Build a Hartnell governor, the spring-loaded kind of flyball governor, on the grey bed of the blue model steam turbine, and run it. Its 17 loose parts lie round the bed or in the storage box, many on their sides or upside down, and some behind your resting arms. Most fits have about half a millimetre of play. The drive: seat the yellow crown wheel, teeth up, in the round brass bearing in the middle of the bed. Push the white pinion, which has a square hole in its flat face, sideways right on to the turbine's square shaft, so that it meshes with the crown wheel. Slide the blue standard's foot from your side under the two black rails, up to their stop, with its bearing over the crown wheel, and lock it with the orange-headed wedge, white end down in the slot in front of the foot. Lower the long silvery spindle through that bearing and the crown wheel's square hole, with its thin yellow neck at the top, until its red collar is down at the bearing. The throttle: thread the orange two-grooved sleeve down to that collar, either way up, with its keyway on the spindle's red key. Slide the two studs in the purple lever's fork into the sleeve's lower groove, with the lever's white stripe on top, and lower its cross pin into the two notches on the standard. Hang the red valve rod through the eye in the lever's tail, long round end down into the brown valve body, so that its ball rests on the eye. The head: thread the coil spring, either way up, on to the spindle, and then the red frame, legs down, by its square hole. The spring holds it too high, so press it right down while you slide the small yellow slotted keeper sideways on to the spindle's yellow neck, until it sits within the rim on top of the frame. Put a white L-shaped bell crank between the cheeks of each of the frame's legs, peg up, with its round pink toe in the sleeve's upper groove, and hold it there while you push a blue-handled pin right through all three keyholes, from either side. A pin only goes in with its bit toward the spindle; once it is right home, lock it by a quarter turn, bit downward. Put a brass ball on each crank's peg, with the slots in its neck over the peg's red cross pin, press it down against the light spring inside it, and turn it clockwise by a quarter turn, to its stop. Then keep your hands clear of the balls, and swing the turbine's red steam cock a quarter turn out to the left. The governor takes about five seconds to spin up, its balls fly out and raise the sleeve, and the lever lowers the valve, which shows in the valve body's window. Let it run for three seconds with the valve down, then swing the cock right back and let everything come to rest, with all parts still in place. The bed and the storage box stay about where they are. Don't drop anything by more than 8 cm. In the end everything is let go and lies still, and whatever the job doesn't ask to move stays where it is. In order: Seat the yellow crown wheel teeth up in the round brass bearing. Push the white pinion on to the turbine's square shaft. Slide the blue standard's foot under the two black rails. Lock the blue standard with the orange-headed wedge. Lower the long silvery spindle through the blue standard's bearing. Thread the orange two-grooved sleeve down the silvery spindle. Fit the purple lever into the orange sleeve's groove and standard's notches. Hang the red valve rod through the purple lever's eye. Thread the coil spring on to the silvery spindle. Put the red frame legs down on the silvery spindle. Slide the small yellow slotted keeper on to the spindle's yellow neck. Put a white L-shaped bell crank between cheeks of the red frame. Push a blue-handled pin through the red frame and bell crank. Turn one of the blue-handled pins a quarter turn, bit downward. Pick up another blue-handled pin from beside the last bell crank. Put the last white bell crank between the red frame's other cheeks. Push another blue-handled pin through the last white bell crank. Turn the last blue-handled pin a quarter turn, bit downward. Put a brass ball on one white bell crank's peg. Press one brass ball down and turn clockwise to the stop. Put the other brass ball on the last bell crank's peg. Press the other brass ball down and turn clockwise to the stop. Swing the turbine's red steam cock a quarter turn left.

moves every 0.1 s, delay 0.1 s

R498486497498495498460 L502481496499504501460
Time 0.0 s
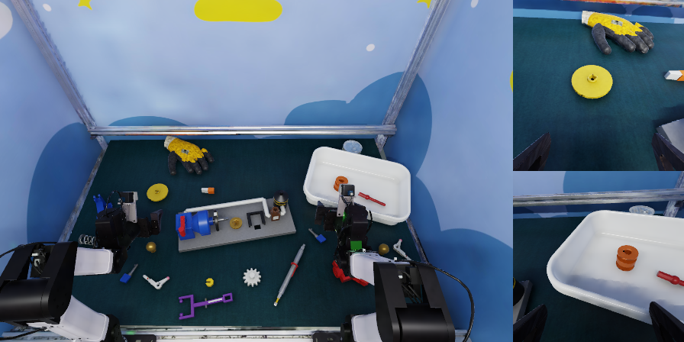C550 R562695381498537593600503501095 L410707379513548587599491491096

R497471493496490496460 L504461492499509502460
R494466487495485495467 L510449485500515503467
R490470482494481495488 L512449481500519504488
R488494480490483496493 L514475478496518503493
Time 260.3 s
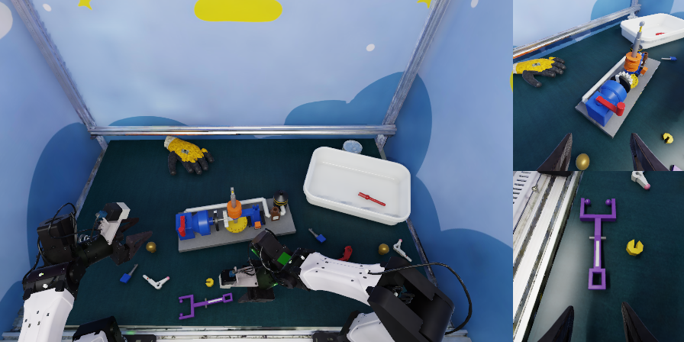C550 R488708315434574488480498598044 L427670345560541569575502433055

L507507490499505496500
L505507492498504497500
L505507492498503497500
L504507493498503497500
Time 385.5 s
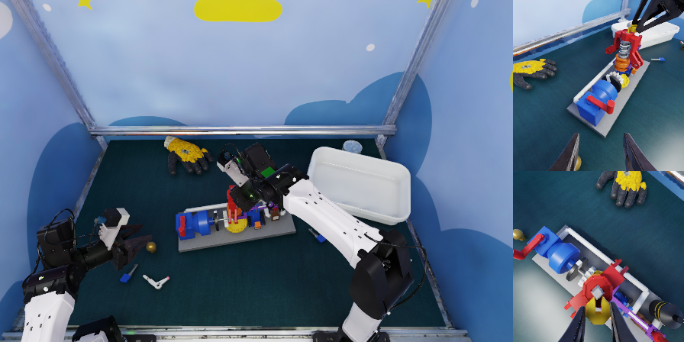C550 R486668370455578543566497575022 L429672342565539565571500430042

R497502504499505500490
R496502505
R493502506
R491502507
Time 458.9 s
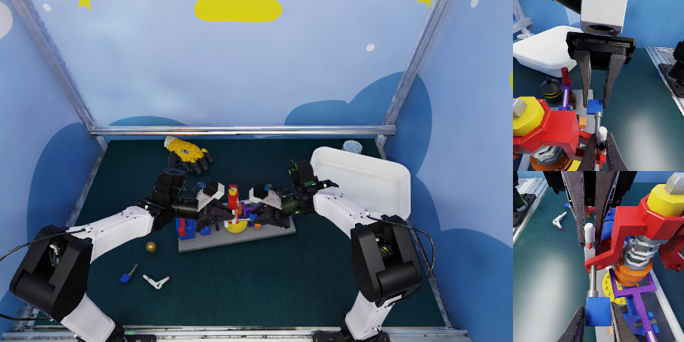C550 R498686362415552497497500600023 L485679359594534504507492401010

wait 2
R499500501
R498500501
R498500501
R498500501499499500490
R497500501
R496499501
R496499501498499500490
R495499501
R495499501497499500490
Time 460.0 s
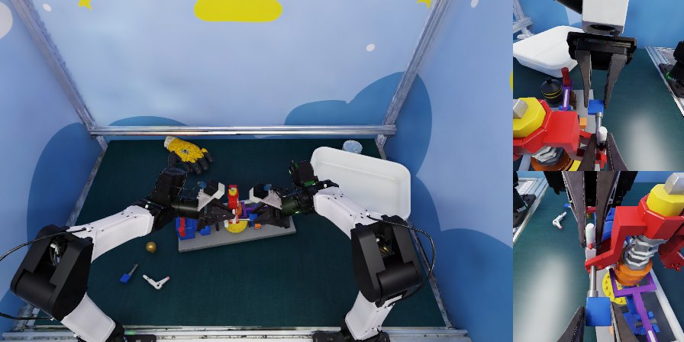C550 R498686362415552497497500600023 L485679360594534504507492401010

R494500501
R493500501
R492500501
R491500501
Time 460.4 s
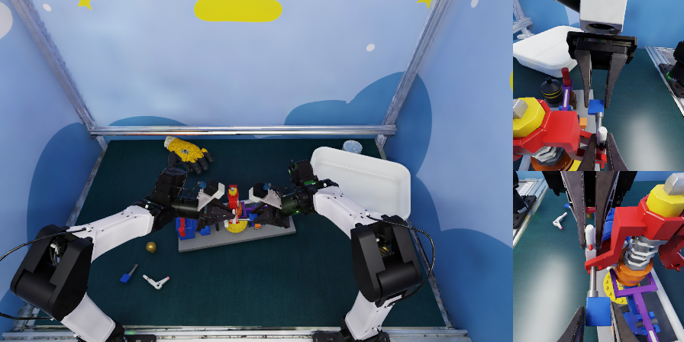C550 R498686361415553497497502600023 L485679360594534504507492401010

R490500501
R489500501
R488500501501498501490
R487500501
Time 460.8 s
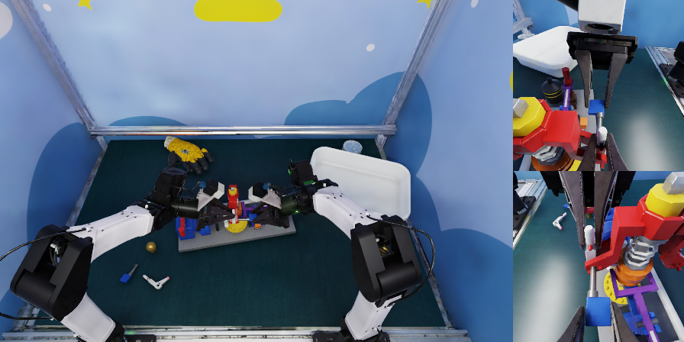C550 R497686362415553497498503600023 L485679360594534504508492401010

R487500501502498501490
R487500500502498502490
R487500500503498502490
R500500500500500500490
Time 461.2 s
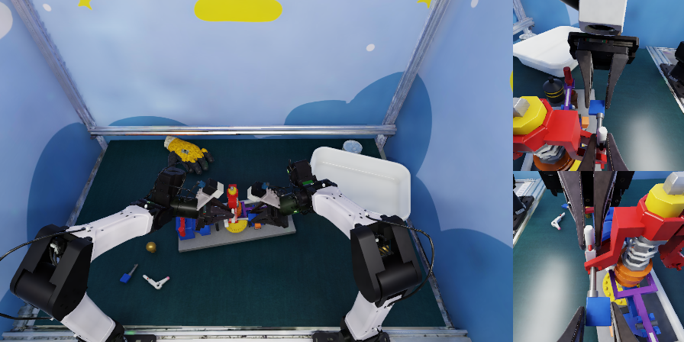C550 R497686362416553498499503600023 L484679360594534505508492401010

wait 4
R500500500
hold
hold
hold
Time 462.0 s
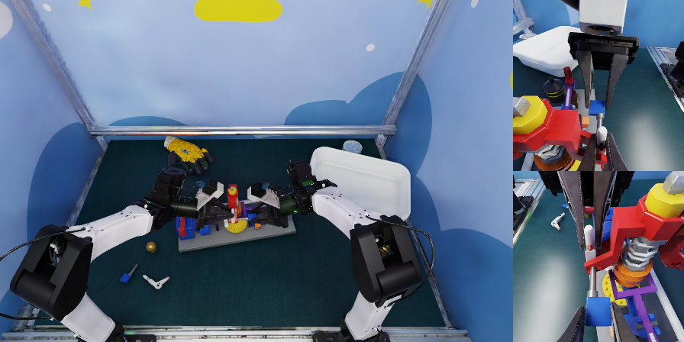C550 R497686362415553498499502600023 L484679360594534505508492401010

hold
hold
hold
R499500501501500500490
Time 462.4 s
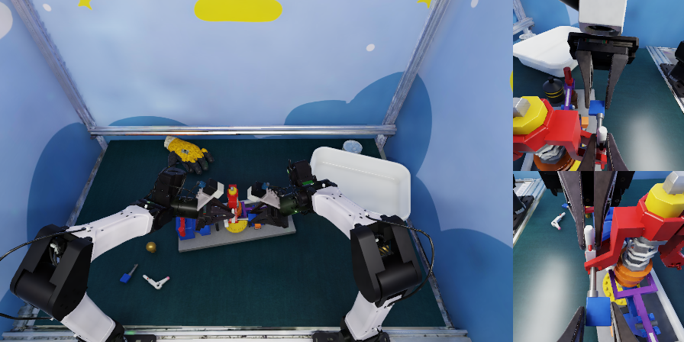C550 R497686362416554498499502600023 L484679360594534505508492401010

R499500501503501500490
R499500501504501500490
R499500501506500500490
R498500501507500500490
R498499501508500500490
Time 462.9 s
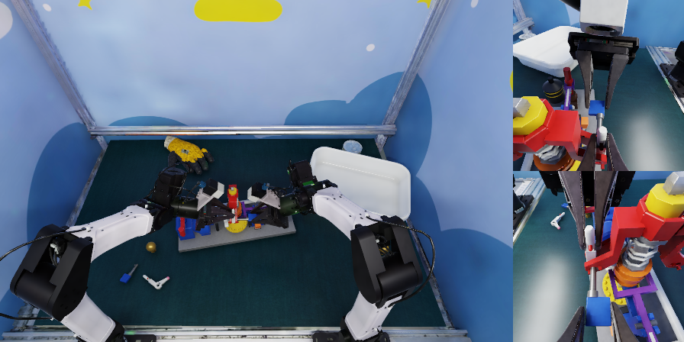C550 R497686362416553498499501600023 L484679360594534505508493401010

R497499501507501500490
R497499501506501500490
R497499502504500500490
R497499502502500501490
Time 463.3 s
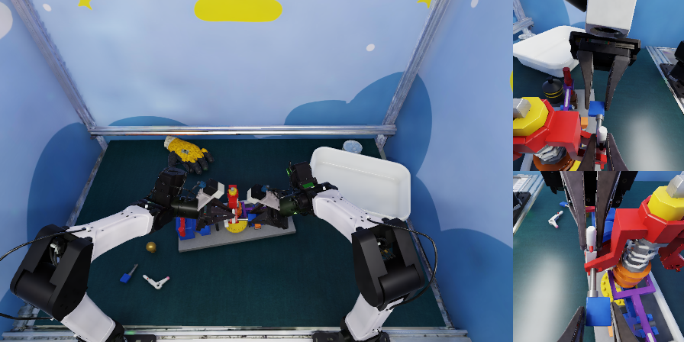C550 R497686362416554500499498600023 L484679360594534505508492401010

R497499501
R497499501501500501490
R497499501
R497499501
R497499501
R497499501
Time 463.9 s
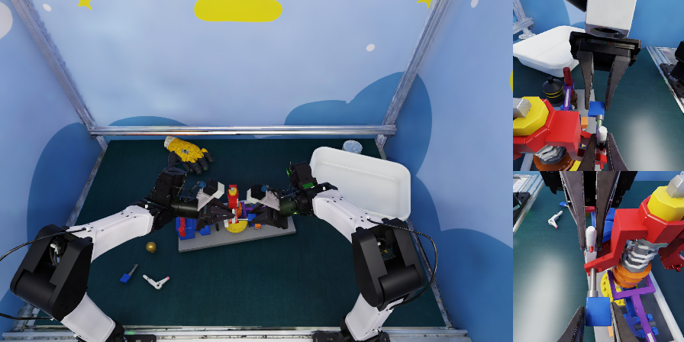C550 R497686362416554501499498600023 L484679360594534505508492401010

R497499501
R498499501
hold
hold
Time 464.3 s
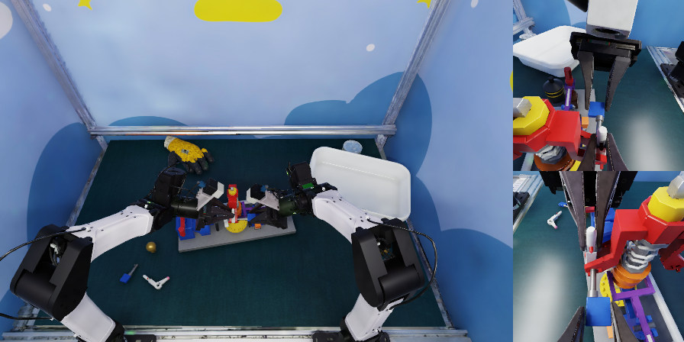C550 R496686362416554501499497600023 L484679360594534505508492401010

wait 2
R500499501
R501500502499499501490
R500500502498498501490
R500500502497497502490
R500500502496497502490
R500500502495496502490
R500500500497497502490
R499499499499498502490
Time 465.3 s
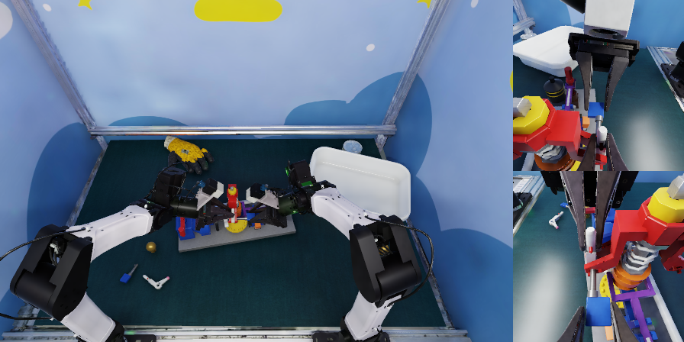C550 R496686362415553499497498600023 L484679361594534505509492401010

R498499499501498502490
R498499499
R497499499
R497500499498499502490
R497500499497499501490
R496499499496499501490
R496499499497499502490
R496499499498499502490
R496499499
R496499499
R496499499
R496499499
R496499499
R496499499
R496499499
R496499499
R497499500498499502490
R499500500497499501490
R499500500496499501490
R500500500494499501490
R499500500493499501490
R499500500492499501490
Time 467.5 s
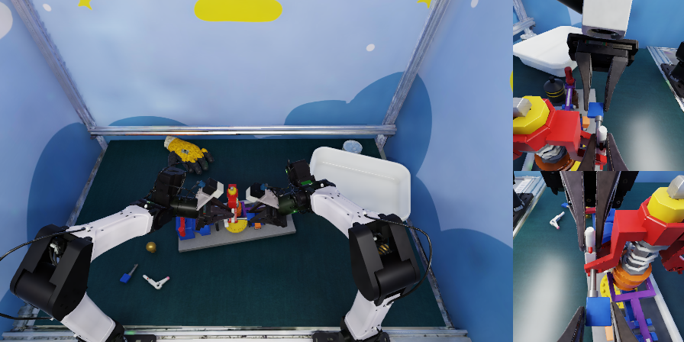C550 R496686363415553498497499600023 L484679361594534505509492401010

R499500500492499502490
R499500500492499502490
R499500499494499502490
R498500499495499502490
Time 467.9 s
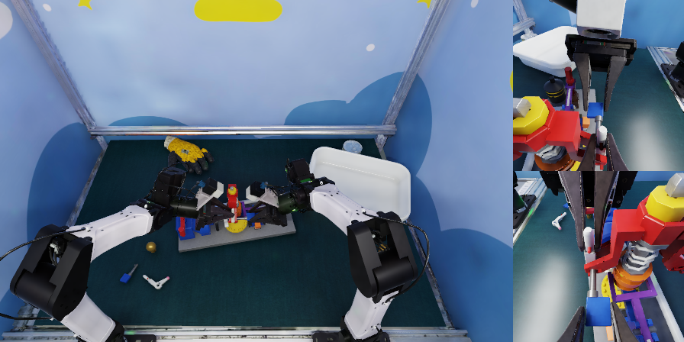C550 R496686363415553496496502600023 L484679361594534505508493401010

R497500498497499502490
R497500499497500502490
R497500499497500502490
R497500499497500502490
R498500499497500502490
R497500499497500502490
R497500499497500502490
R497500499497500502490
R498500499497500502490
R498500499497500502490
R499500499499500502490
R501500499501500502490
R501500499504500502490
R502500499506500501490
